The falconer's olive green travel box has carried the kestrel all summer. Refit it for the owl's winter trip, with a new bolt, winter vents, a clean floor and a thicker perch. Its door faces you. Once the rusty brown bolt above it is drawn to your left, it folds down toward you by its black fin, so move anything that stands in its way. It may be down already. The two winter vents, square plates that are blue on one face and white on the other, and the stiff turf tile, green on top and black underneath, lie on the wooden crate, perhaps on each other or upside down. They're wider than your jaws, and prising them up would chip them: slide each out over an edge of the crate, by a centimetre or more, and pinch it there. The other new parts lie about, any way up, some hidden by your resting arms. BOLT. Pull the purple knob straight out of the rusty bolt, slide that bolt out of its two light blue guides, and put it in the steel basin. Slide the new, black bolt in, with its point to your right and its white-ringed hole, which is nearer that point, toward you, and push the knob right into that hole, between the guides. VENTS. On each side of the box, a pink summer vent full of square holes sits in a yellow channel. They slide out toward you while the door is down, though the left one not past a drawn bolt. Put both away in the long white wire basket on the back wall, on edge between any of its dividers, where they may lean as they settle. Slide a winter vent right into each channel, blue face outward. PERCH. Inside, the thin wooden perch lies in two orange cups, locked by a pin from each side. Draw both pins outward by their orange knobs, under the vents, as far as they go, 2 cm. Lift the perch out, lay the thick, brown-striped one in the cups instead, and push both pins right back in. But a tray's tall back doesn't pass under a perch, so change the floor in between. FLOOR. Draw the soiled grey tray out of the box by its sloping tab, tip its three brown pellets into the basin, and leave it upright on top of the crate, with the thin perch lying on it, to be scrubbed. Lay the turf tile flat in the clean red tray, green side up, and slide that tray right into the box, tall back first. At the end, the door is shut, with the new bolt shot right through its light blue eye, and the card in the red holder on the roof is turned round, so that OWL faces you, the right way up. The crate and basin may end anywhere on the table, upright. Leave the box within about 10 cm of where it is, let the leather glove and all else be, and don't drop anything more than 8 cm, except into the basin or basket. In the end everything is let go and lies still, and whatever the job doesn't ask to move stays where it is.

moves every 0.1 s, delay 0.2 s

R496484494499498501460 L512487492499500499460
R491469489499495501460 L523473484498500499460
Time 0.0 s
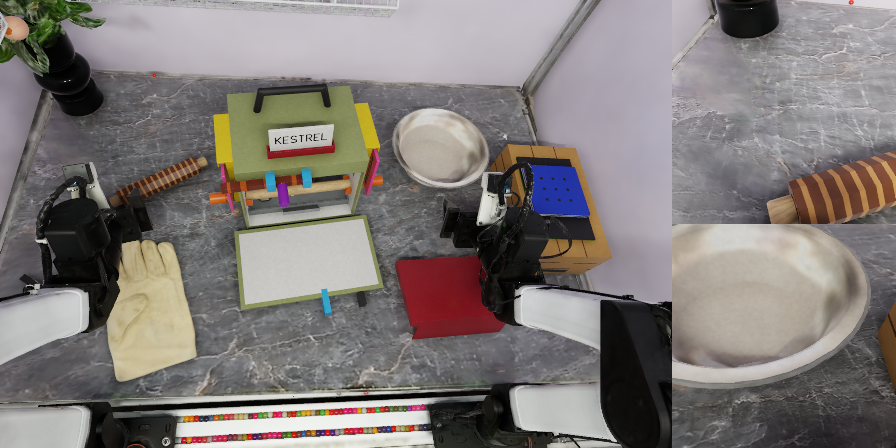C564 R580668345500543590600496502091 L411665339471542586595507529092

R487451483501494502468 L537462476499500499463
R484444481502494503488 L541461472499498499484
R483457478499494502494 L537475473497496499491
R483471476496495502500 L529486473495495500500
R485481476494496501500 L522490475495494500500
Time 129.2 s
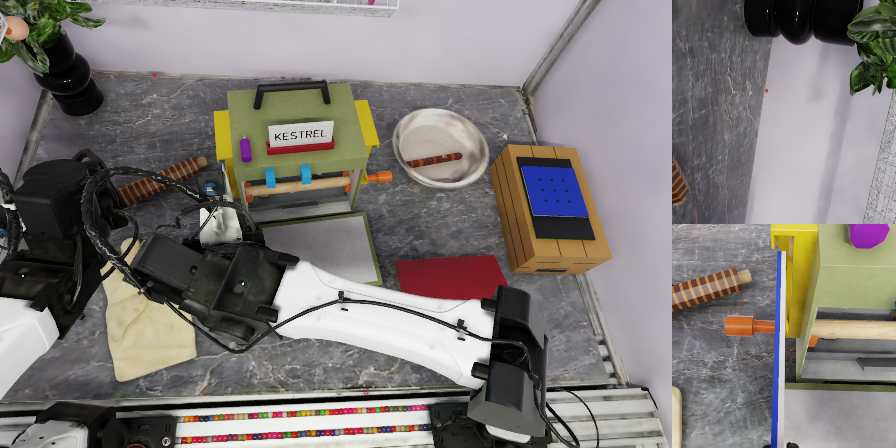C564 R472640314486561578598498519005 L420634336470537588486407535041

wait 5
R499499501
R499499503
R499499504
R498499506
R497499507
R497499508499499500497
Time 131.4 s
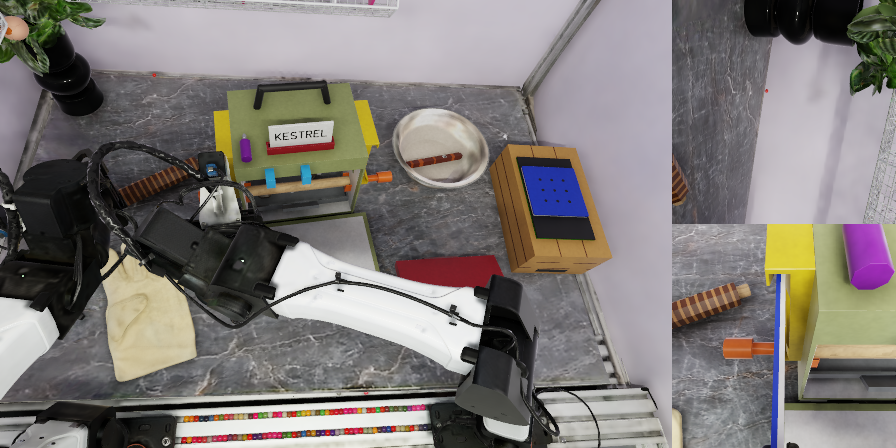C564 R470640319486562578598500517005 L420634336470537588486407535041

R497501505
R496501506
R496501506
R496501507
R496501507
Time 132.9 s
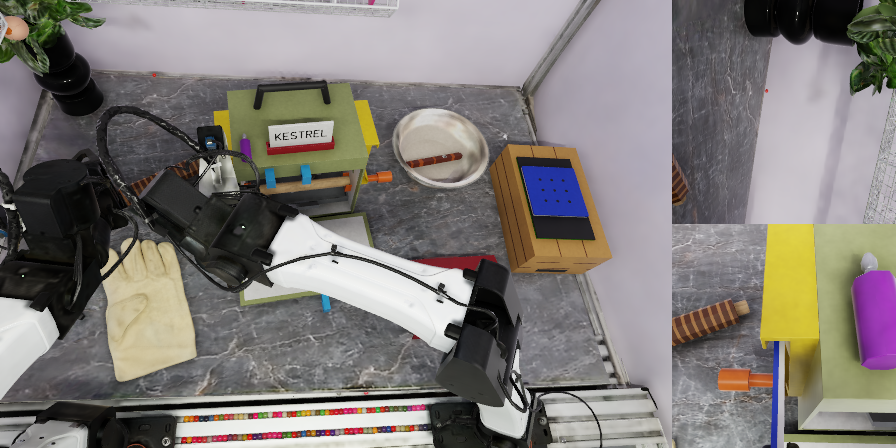C564 R469639328486563576598500518005 L420634336470537588486407535041

R497501508
R497501508500500500500
R497501508
R497502509
R498502508
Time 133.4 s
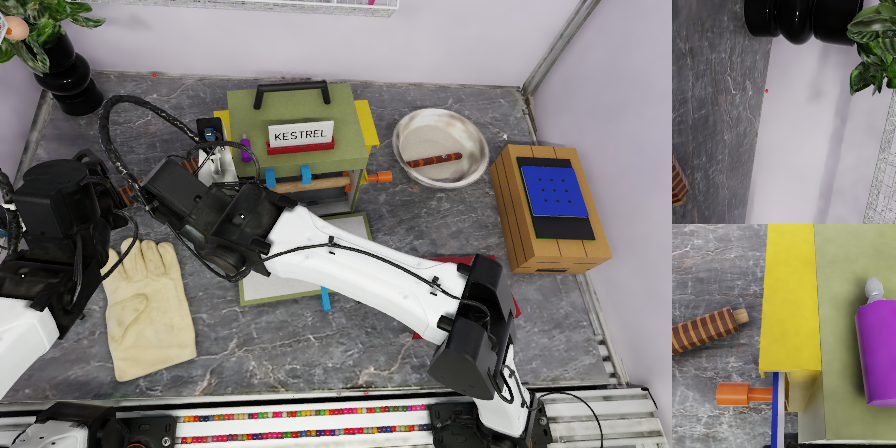C564 R468639332486563577598500518005 L420634336470537588486407535041

R498502507
R498501507
R498501507
R498501508
R498501505
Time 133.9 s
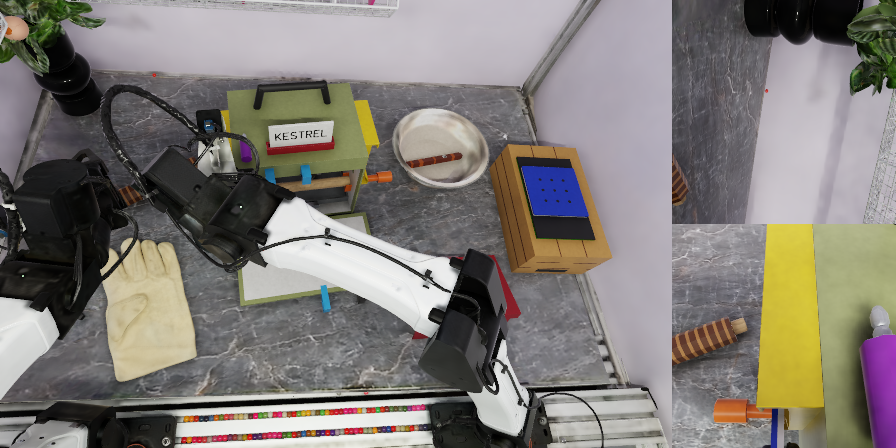C564 R468639335486562577598500517005 L420634336470537588486407535041

R498501503
R498501502
R498501502
R498501502
R498501502
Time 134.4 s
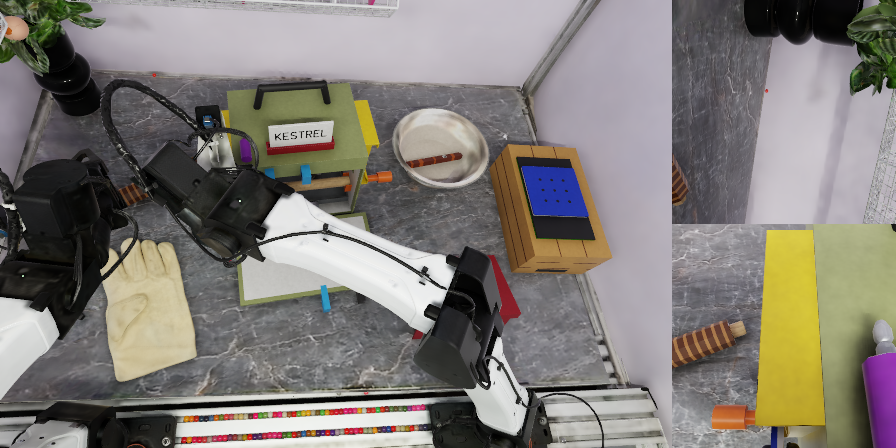C564 R468639336487563577598500518005 L420634336470537588486407535041

R498501502
R498501502
R498501502
R498501502
R498501502
R499501502
R500500500
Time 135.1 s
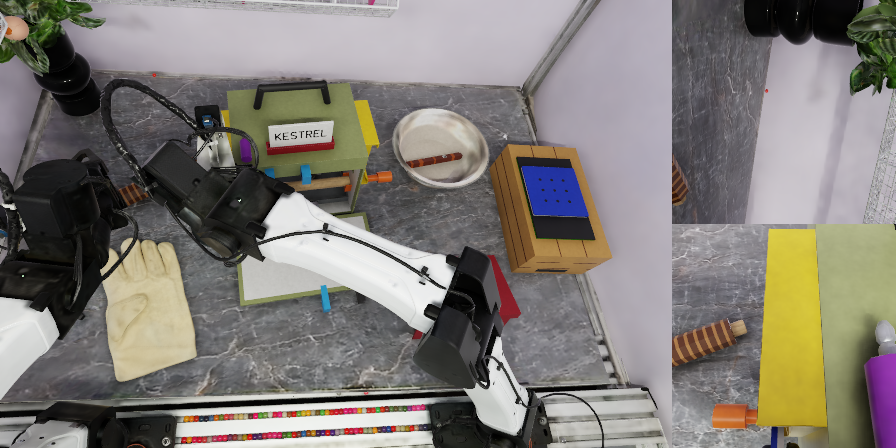C564 R467639336486563576598499518005 L420634336470537588486407535041

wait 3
R500500500500500500514
R500500500500500500509
R501501498
R503504495499500497500
R503504494499500497500
R503504494499500497500
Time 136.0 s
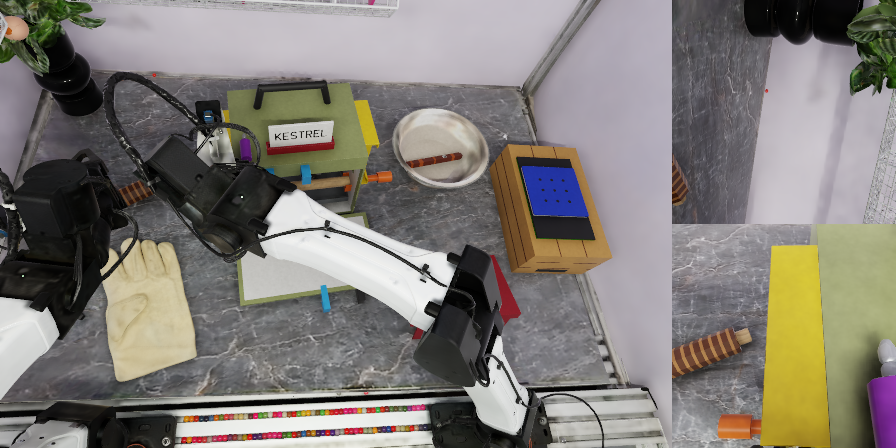C564 R467639338485562577598502518014 L420634336470537588486407535041

R503504495499500497500
R504502488500502498500
R505500480501503500500
R512499468500503499540
R519489460500503500540
R524476461501504502540
R537471475500508505533
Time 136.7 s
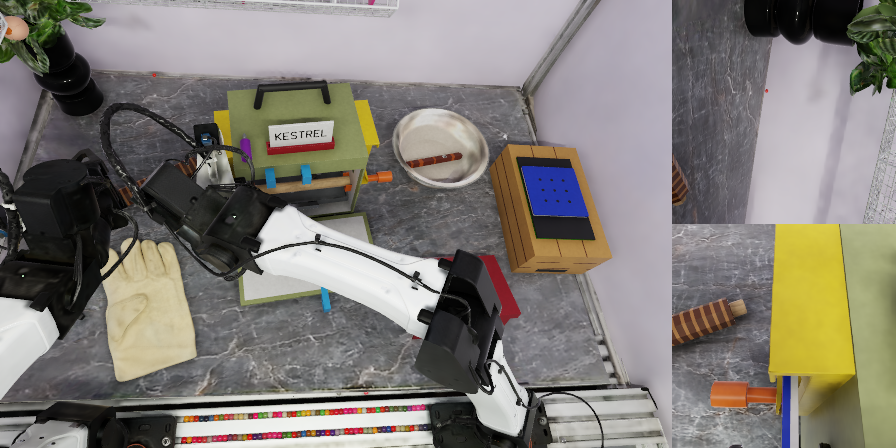C564 R467645330487565575598497520042 L420634336470537588486407535041

R542475482498508507524
R545483485496508507508
R545487486496507507500
R544488489496507507500
R545489490496506507500
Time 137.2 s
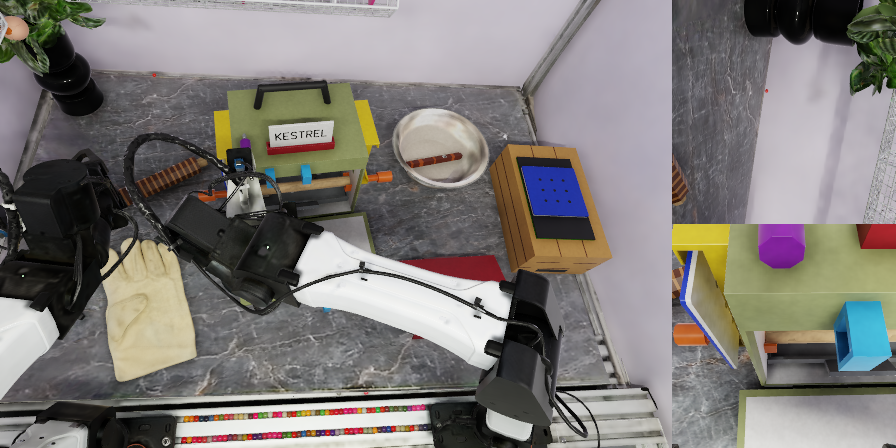C564 R481642320492568573599497514085 L420634336470537588486407535041

R529489493497504506500
R529489494497503507500
R531490495498503507500
R539492494497504507500
R541489497498503507500
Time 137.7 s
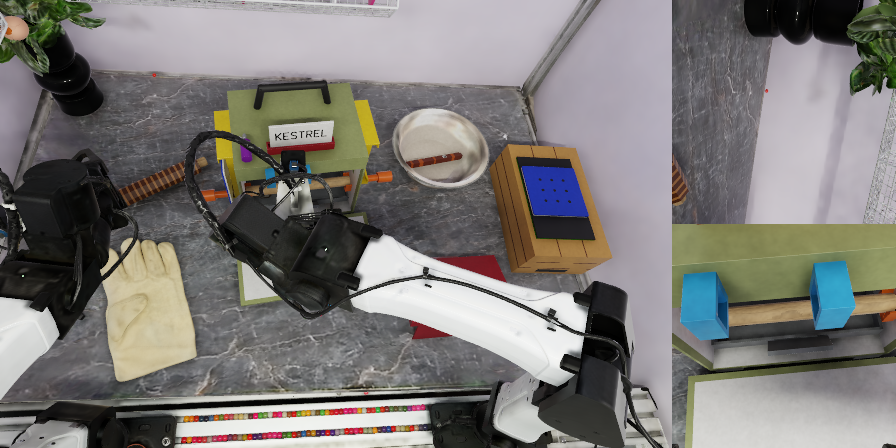C564 R497641318495570571600500507085 L420634336470537588486407535041

R539488498498502507500
R540492498498501505500
R525492498499500504500
R524493499499499504500
R527494500499500505500
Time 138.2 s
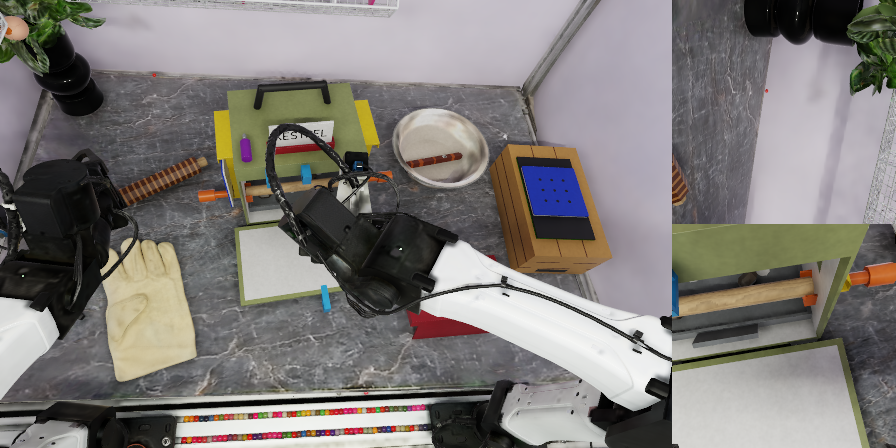C564 R516641318499573568600502500085 L420634336470537588486407535041

R537497499498500504500
R527493501499500505500
R524492502500499505500
R526495503500499505500
R534498502499499505500
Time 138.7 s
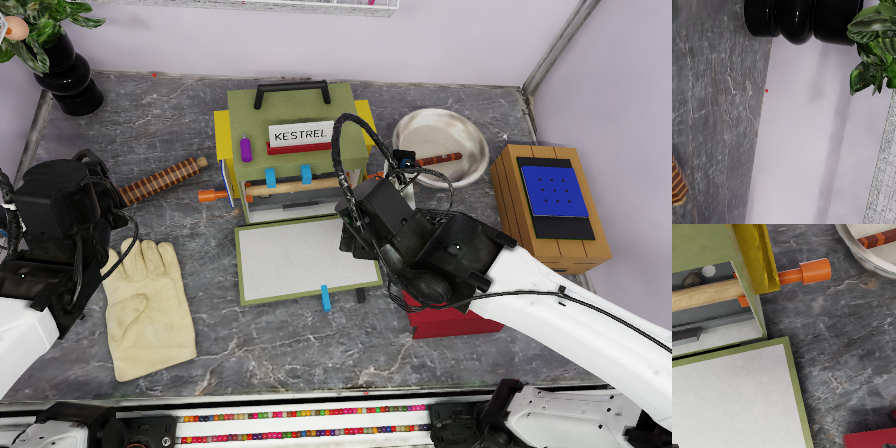C564 R529641319501575566600503496085 L420634336470537588486407535041

R524494502500499505500
R521492504501498505500
R522494505501497505500
R533497507500498504500
R523495505501498504500
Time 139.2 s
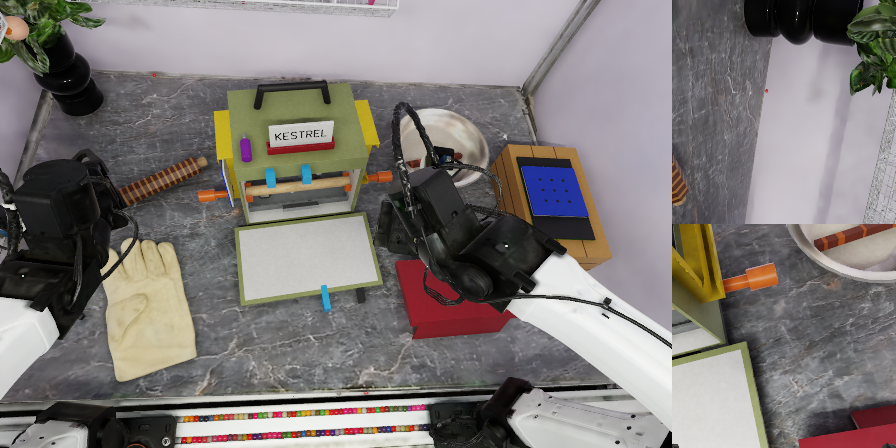C564 R543642320502576564600504492085 L420634336470537588486407535041

R520493506503496504500
R521495507503496504500
R532495510503497504500
R521492509503497504500
R518492510504495504500
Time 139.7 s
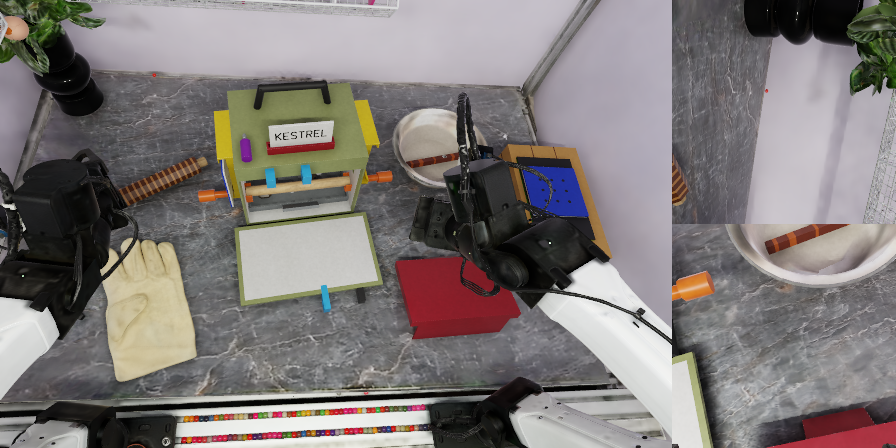C564 R558643323504578562599505487085 L420634336470537588486407535041

R519494511504494504500
R530494513505496504500
R520493510505496504500
R517491511506494503500
R519491513506494503500
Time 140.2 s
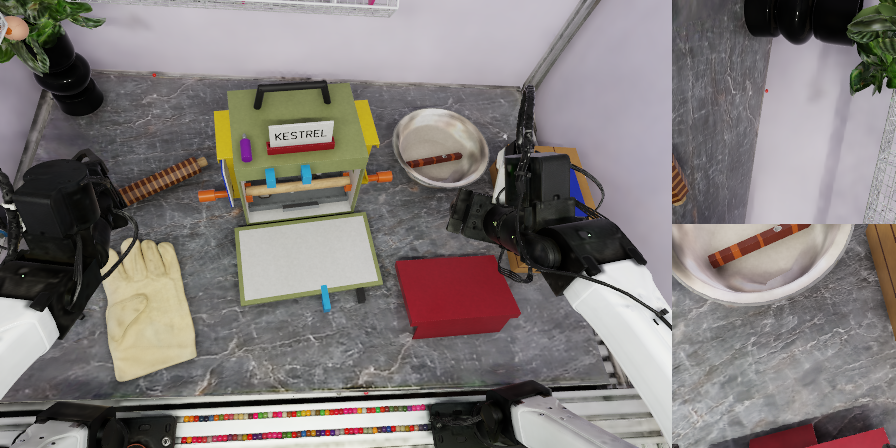C564 R571644326506579561598506483085 L420634336470537588486407535041

R530493516506496503500
R521494514506496503500
R519496516506494502500
R521495518506494502500
R530496519506495502500
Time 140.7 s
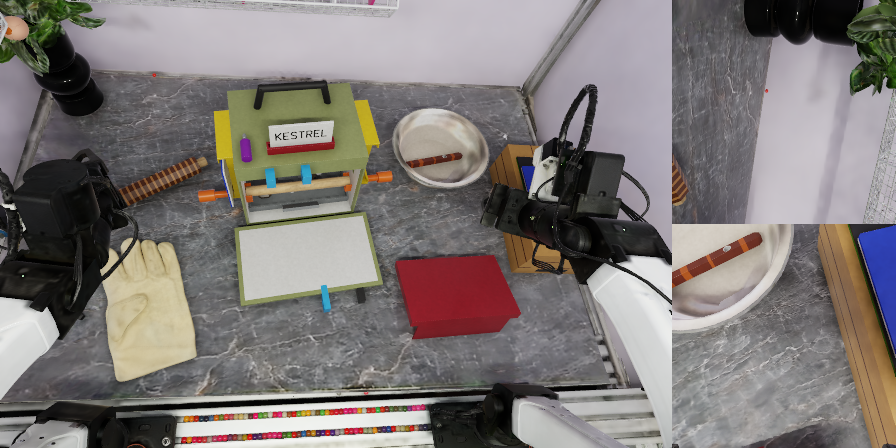C564 R586645329507579561598507480085 L420634336470537588486407535041

R522493517506495502500
R520488520509494501500
R523484523511494501500
R532485526511495501500
R525485522510495500500
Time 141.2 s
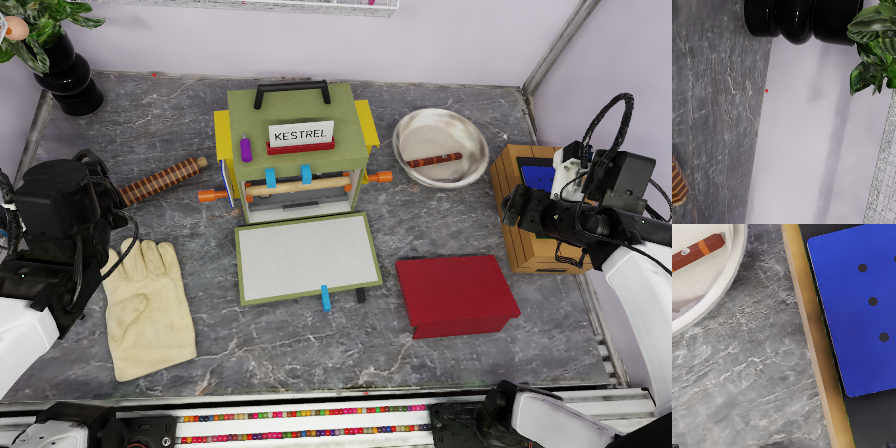C564 R598649332506580560597509479085 L420634336470537588486407535041

R523485522511494500500
R526485522512494500500
R533487524512494500500
R527486521511495499500
R520489519510495499500
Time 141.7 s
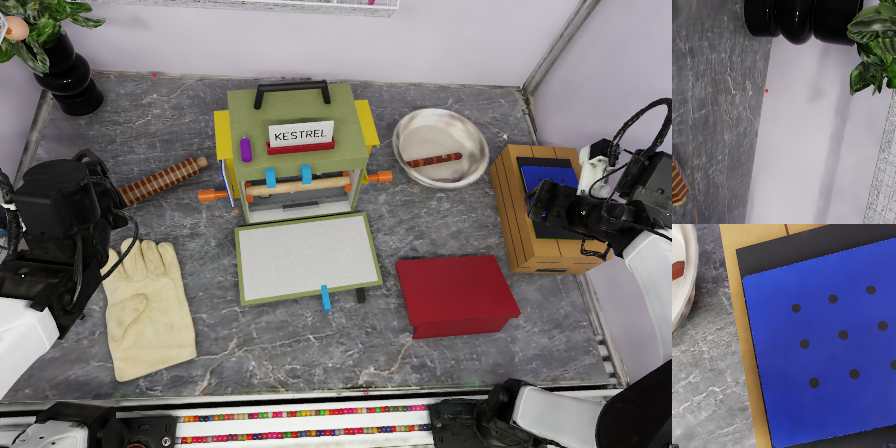C564 R611652336505578562597511478085 L420634336470537588486407535041

R516489517510495499500
R517492516509496500500
R518492514508497500500
R513489513508497499500
R509488513508496499500
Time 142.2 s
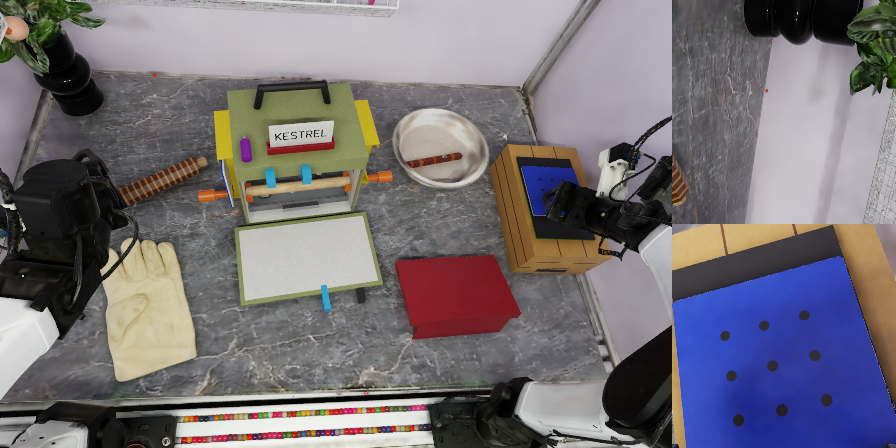C564 R620655338505577564597513478085 L420634336470537588486407535041

R506489512508496499500
R506491512507496499500
R506492511507497499500
R505493510506497499500
R505494510506497500500
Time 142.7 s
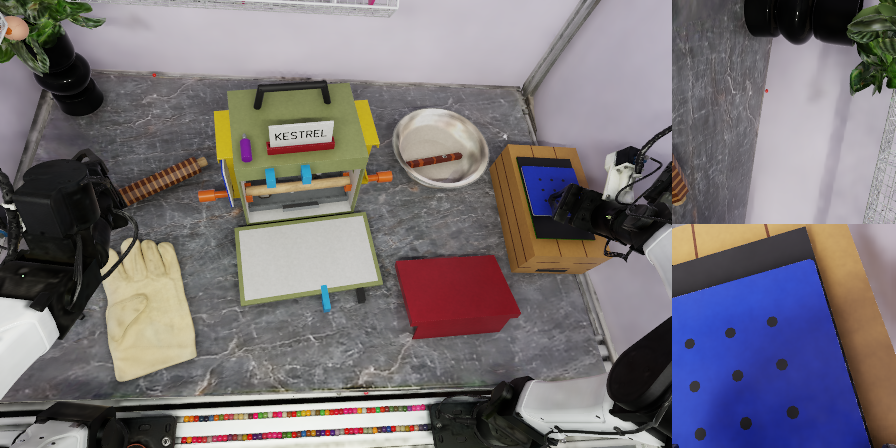C564 R624657338505576565596513477085 L420634336470537588486407535041

R503494509506497500500
R501492509506497500500
R500490509506497500500
R498490509506496500500
R498491508505496500500
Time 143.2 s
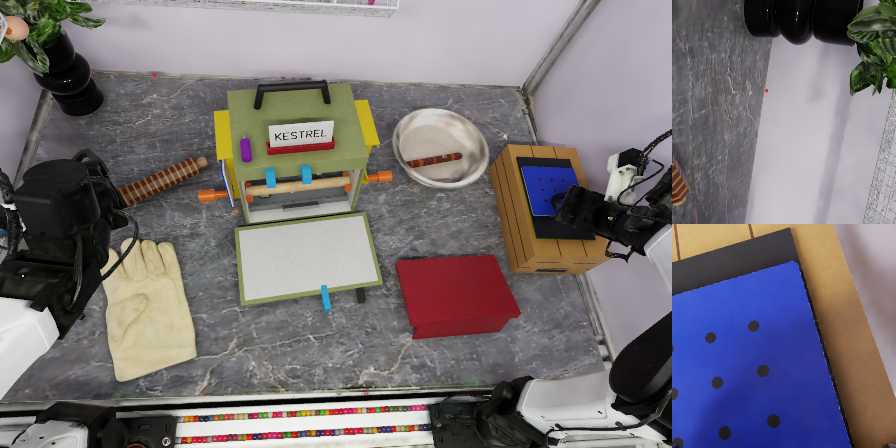C564 R626658339506576565596513477085 L420634336470537588486407535041

R498491508505496500500
R499492507505497500500
R500493506504498500500
R501494504
R501497502
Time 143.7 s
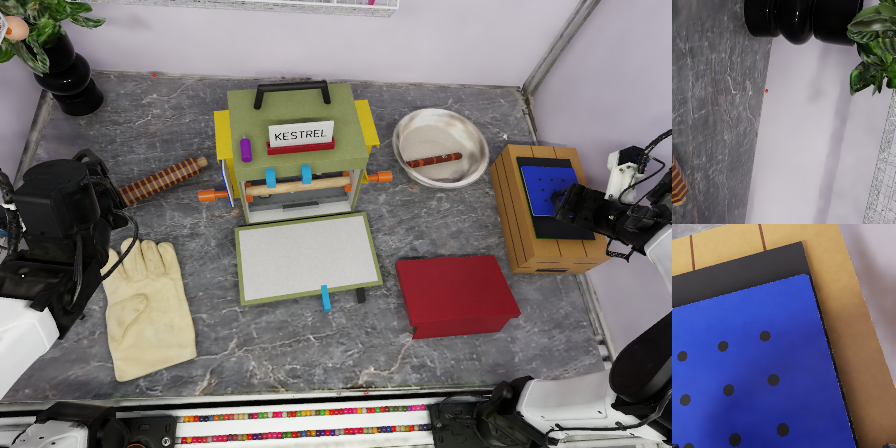C564 R626657340504573568597514480085 L420634336470537588486407535041

R501497501
R501498501
hold
hold
hold
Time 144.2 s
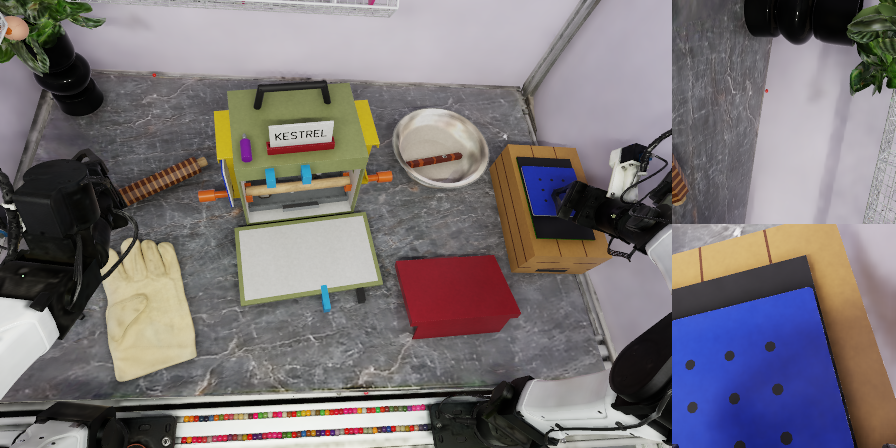C564 R626656341503572569597514481085 L420634336470537588486407535041

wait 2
R499504500498500501500
R498507501
R497509501497500501500
R497510500497500502500
R499510500497500502500
R499508500
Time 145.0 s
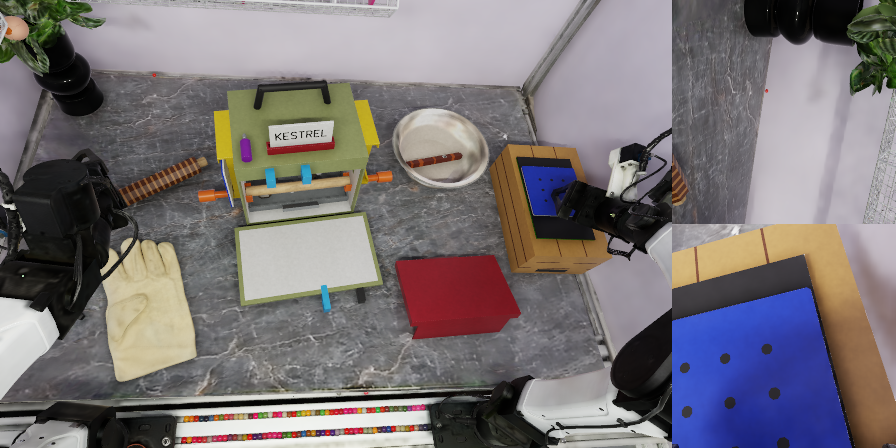C564 R626657341503573569597515481085 L420634336470537588486407535041

R498507499
R498506499498500501500
R498507499
R498509499497500502500
R498510499497500502500
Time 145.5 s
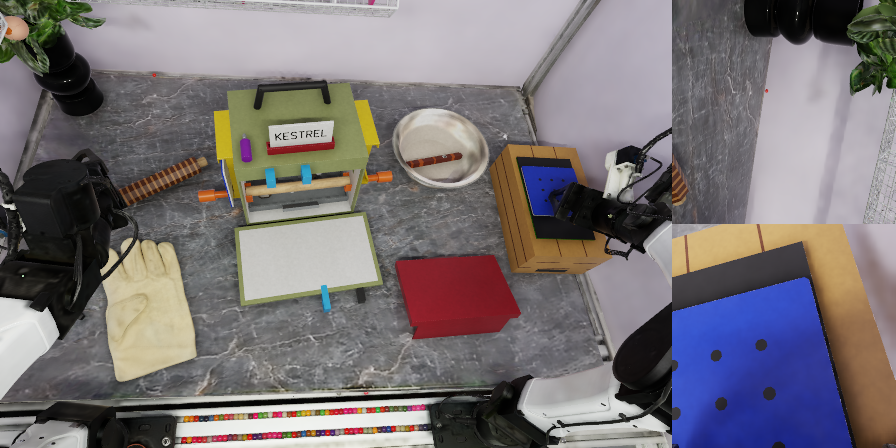C564 R626659342502574567597516480085 L420634336470537588486407535041

R498512499496500502500
R500500500500500500500
R500500500
hold
hold
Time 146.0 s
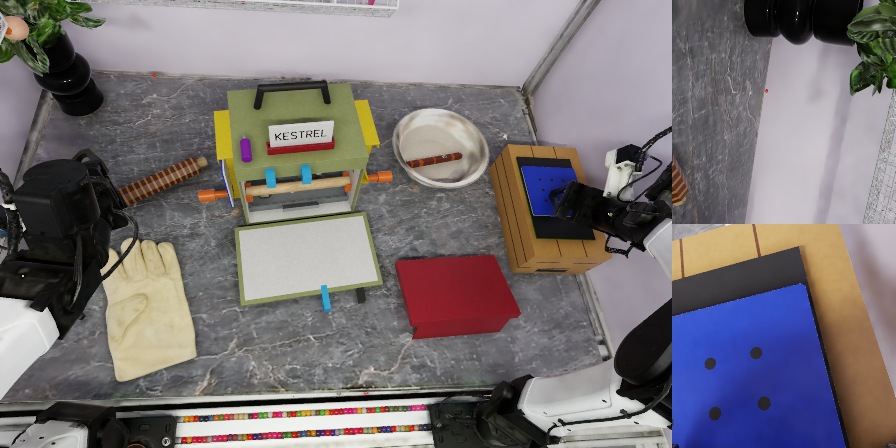C564 R627660343502574567597515481085 L420634336470537588486407535041

R498499499
R496498497
R495496496501500499500
R494495495
R493496494
R491496494501499499500
R492497495
R493497496
R493497496
R493497496
R493497496
R493498496
R494498498
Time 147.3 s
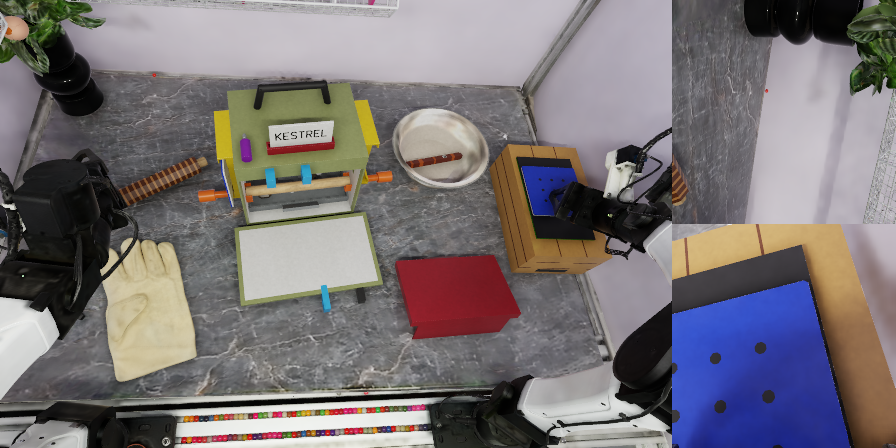C564 R626659342502574568597515481085 L420634336470537588486407535041

R497499499
hold
hold
hold
hold
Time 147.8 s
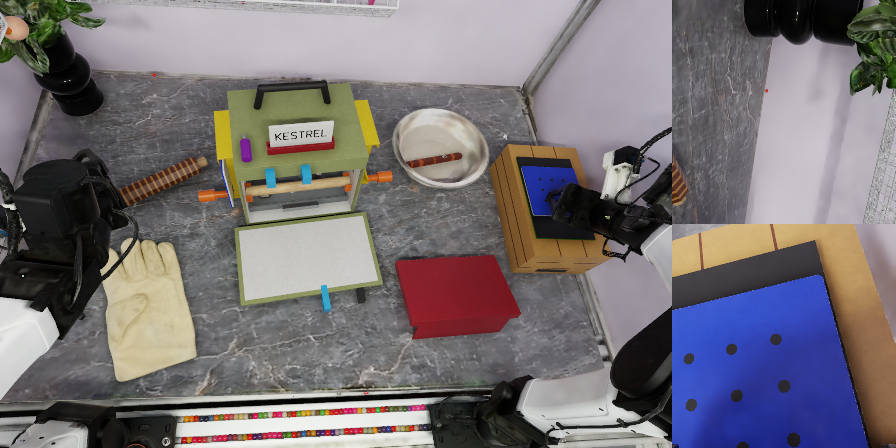C564 R625659341501573568597515482085 L420634336470537588486407535041

R498500501
R496499502500499500500
R493499502500498500500
R491500502
R493500501
R492501500499498501500
R493501499
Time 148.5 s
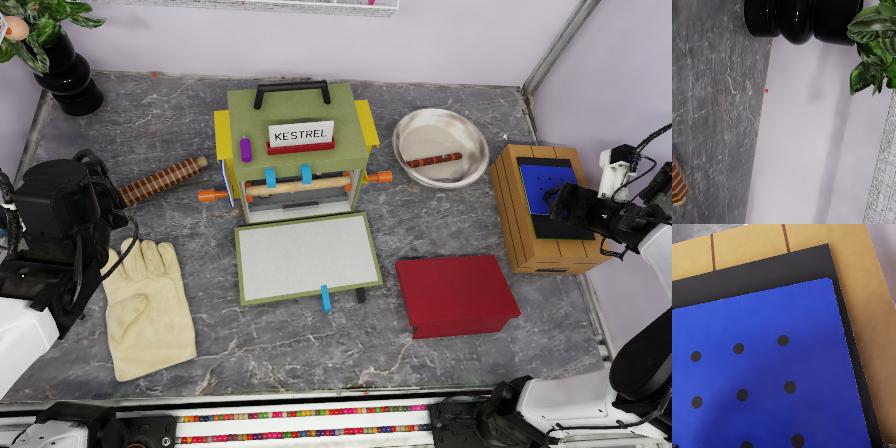C564 R623658342501573568598515484085 L420634336470537588486407535041

R492501499
R490502499499498501500
R489502498
R491503498499498501500
R491502499
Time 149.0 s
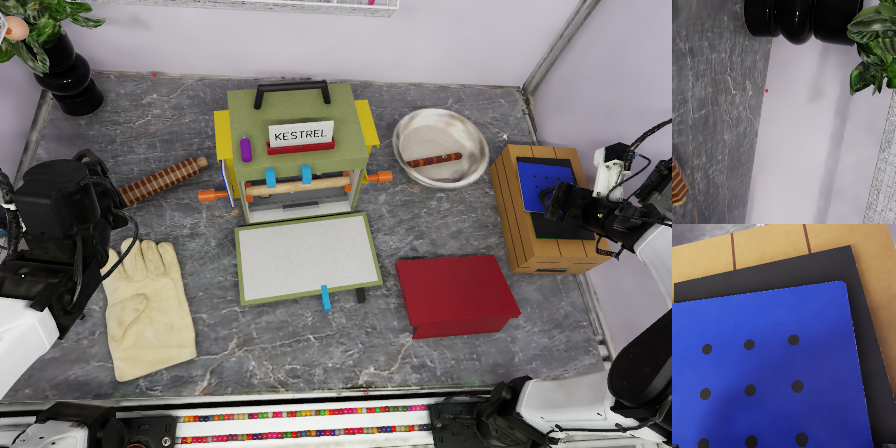C564 R621658342500573569598514485085 L420634336470537588486407535041

R491502499499498501500
R491502499
R491502499499498501500
R491502499
R492502499
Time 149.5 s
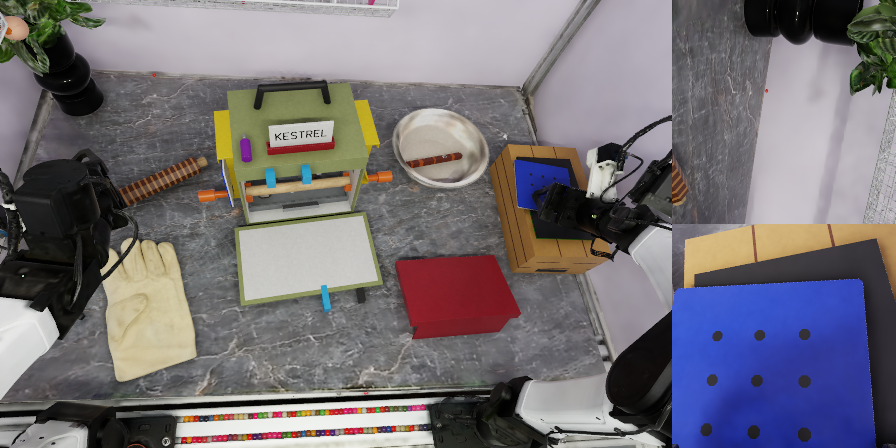C564 R617658342498573569598514488085 L420634336470537588486407535041

R494502499
R497502499
R498502499
R498502499
R498502499
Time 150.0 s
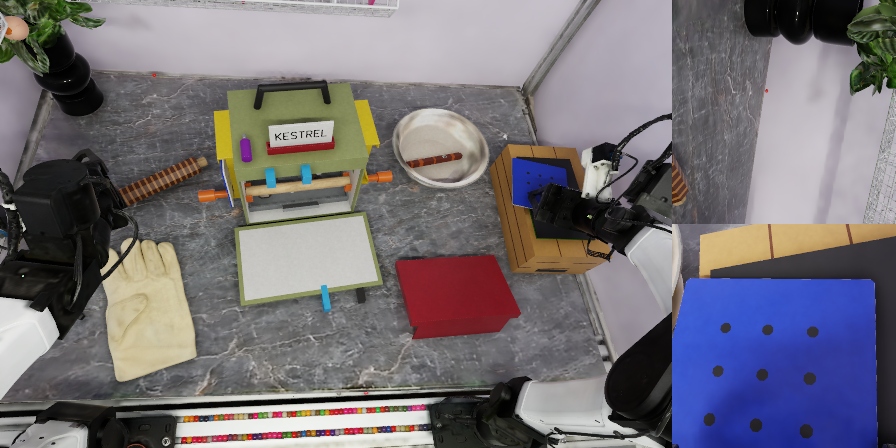C564 R615658341497573569598514490085 L420634336470537588486407535041

R499502499
hold
hold
hold
hold
R503500496498499501500
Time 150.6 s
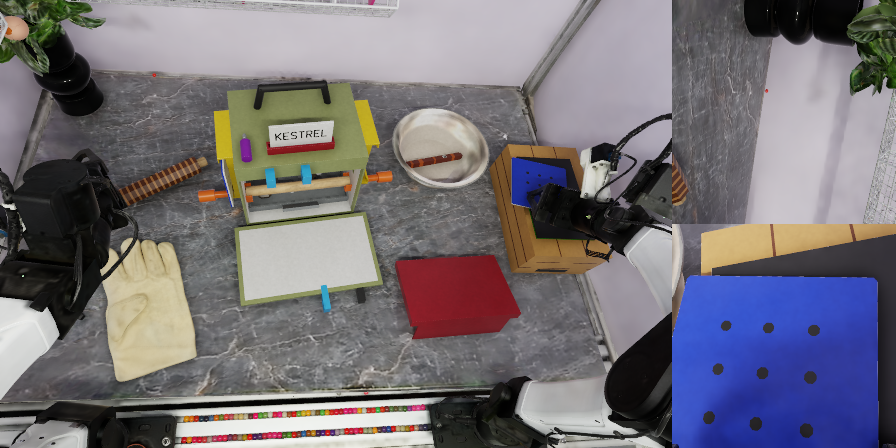C564 R615658341496573568598515489085 L420634336470537588486407535041

R506498494497499501500
R505489494497500497460
R504480495496500493460
R500476500499499484474
R498474505501498477495
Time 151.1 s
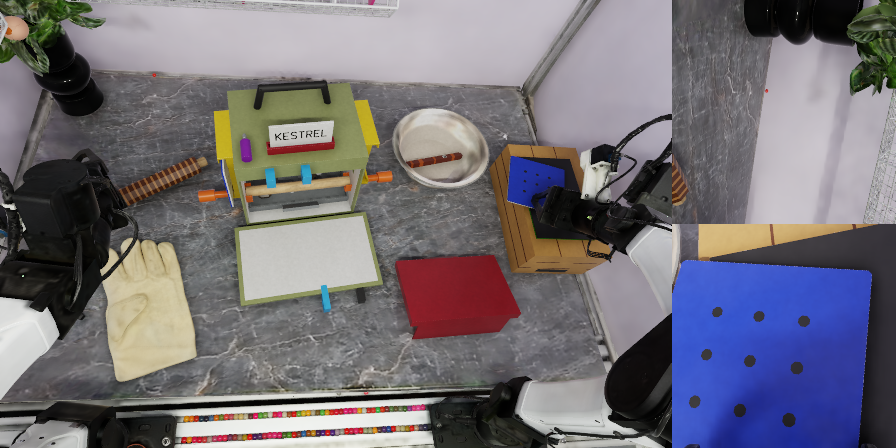C564 R615658340496575566598515489057 L420634336470537588486407535041

R493478508502497473500
R495484508502498471500
R497491505501500470500
R498491505500500470500
R499488505501501470500
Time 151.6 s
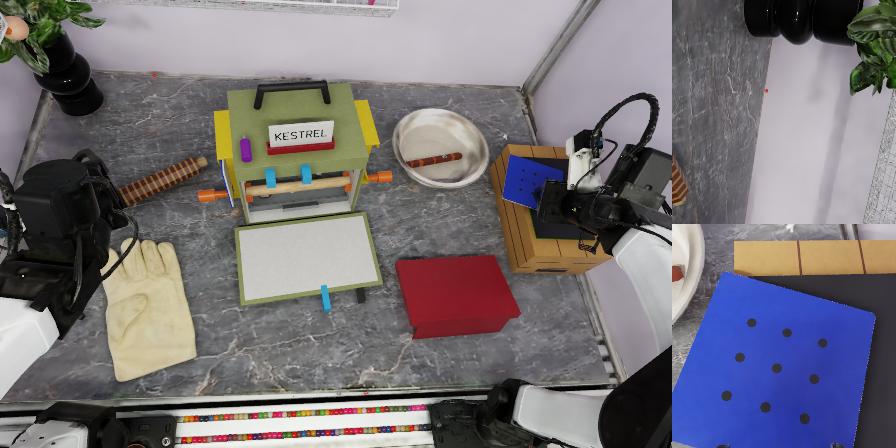C564 R610651341512574567599490494042 L420634336470537588486407535041

R499486506501501469500
R499487505502502469500
R499487505502502469500
R500487505502502470500
R500485506503502470500
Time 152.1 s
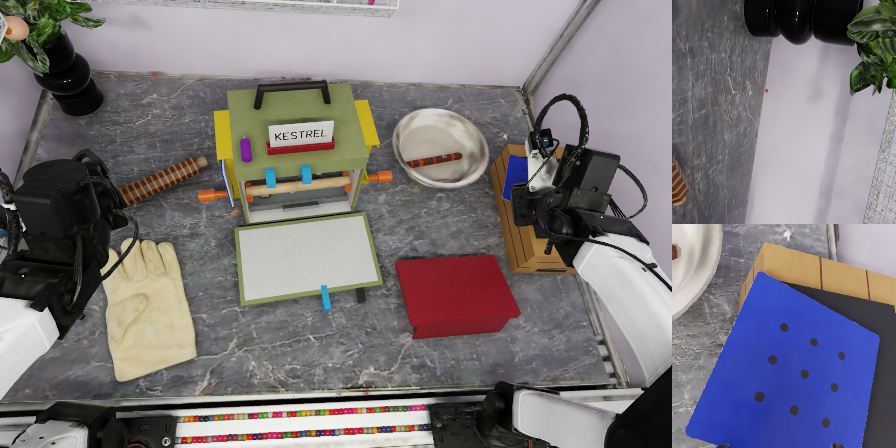C564 R603651341531568567591458500042 L420634336470537588486407535041

R500486506503502470500
R499488506503502470500
R499491506502502470500
R498494506501503470500
R498498506501503470500
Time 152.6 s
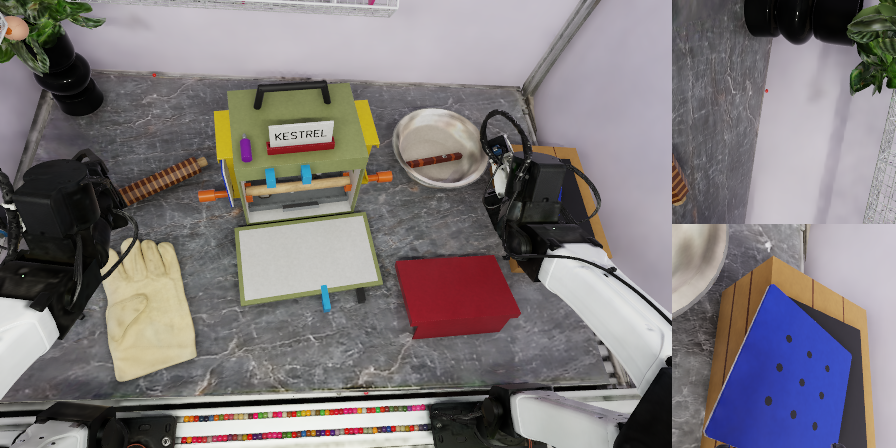C564 R598650342547556568574433504042 L420634336470537588486407535041

R498498505502503470500
R500498505502503473500
R501495505503503476500
R501494506504503480500
R500495505505502482500
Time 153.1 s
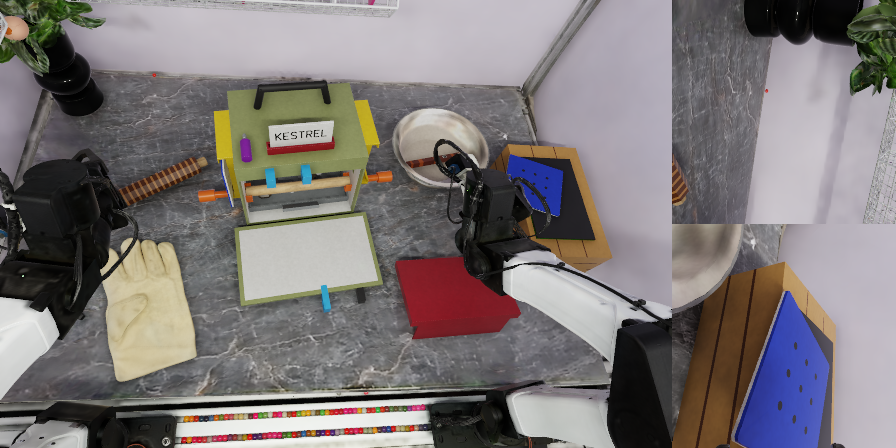C564 R594653342562537570544411509042 L420634336470537588486407535041

R500496505504502485500
R500496504504501487500
R500495504504501488500
R500497503504501489500
R500499503503502489500
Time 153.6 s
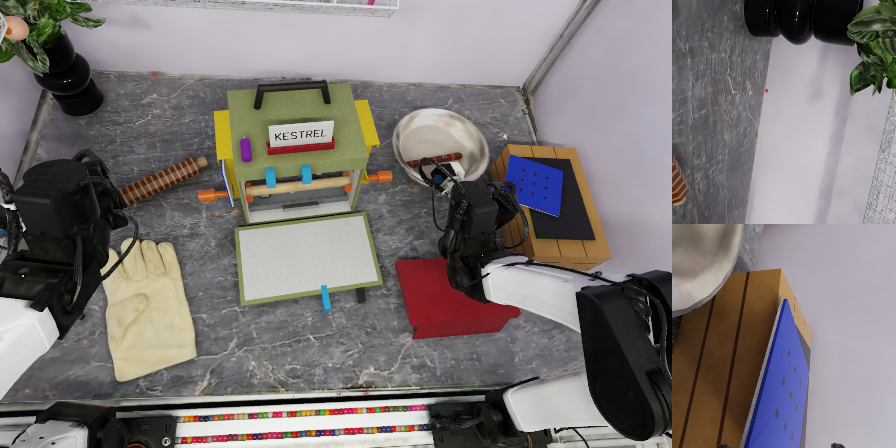C564 R592654343566524571526404508042 L420634336470537588486407535041

R500499503503502490500
R500499502503502491500
R501500501503502491500
R501502500503502491500
R501503500502501492500
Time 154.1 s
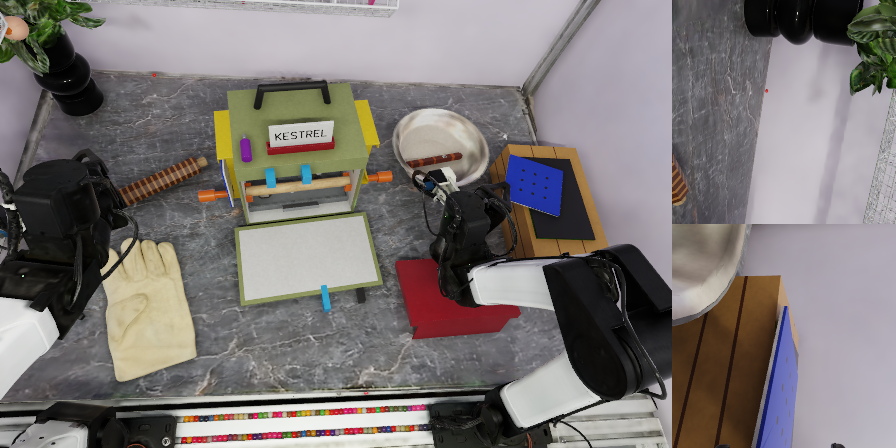C564 R591656344567516572514401508042 L420634336470537588486407535041

R501501500502501494500
R501499501503501494500
R501502501502502494500
R501504500501502495500
R501502499501502497500
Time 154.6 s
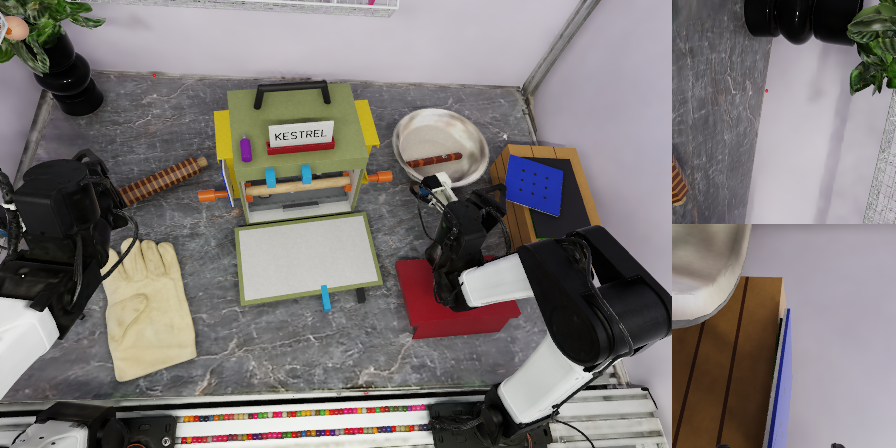C564 R591657344568510573507401508042 L420634336470537588486407535041

R502498499502502498500
R502499499502502499500
R502501499
R502502499
R502502499
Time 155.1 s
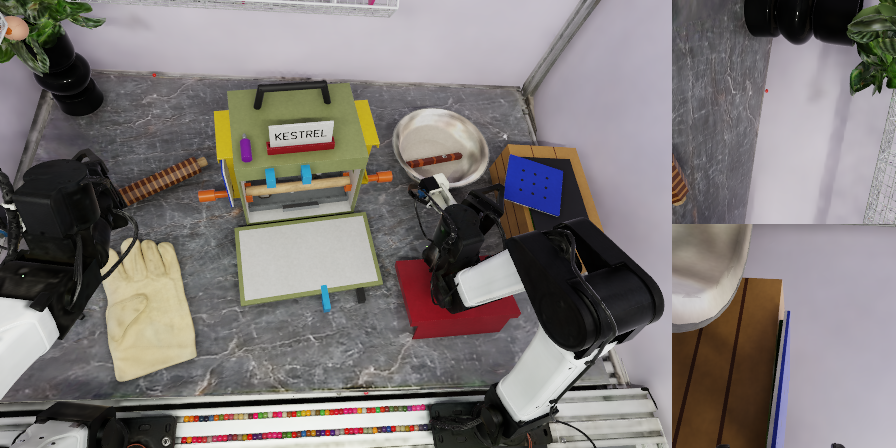C564 R590658345568508573503400507042 L420634336470537588486407535041

hold
hold
hold
hold
hold
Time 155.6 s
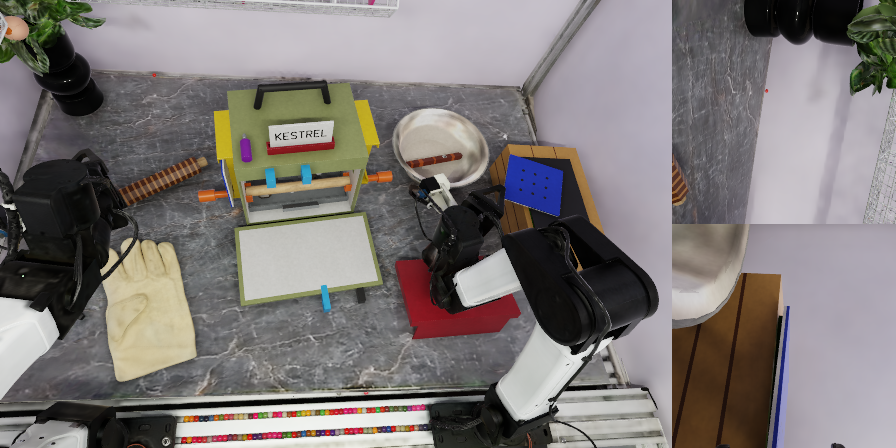C564 R591658344569506572503400506042 L420634336470537588486407535041

R507502500500502500500
R515503499499504500500
R514502499499504500500
R516501499500505500500
R514501500500504500500
R512502500500503500500
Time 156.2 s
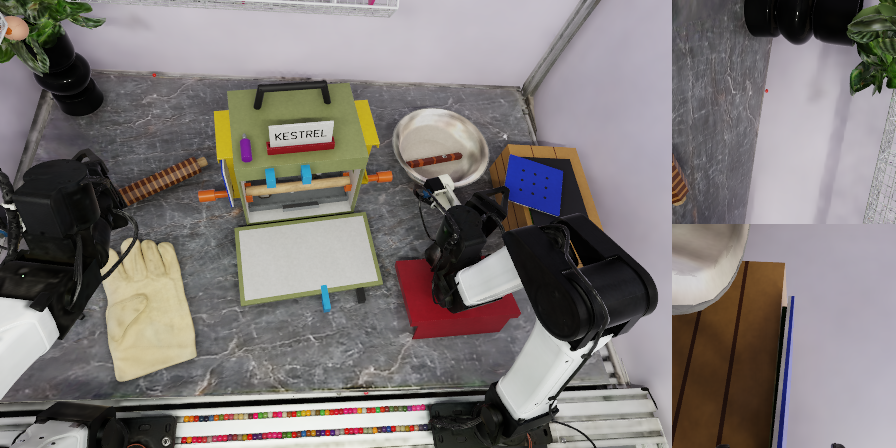C564 R593659344571507570503400507042 L420634336470537588486407535041

R512500501500504500500
R510499502501503500500
R510498502501503500500
R511498502501503500500
R511496502501503500500
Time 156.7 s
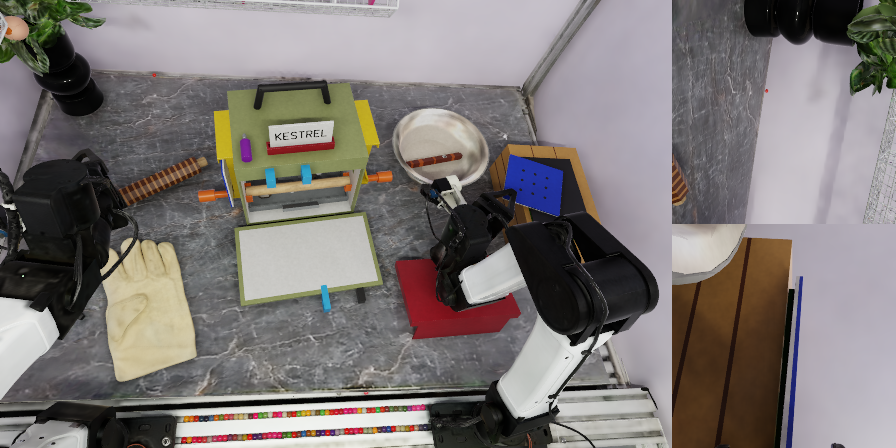C564 R597660343574507567503400508042 L420634336470537588486407535041

R510496503502503500500
R507496504
R504497504
R502497503
R502496503
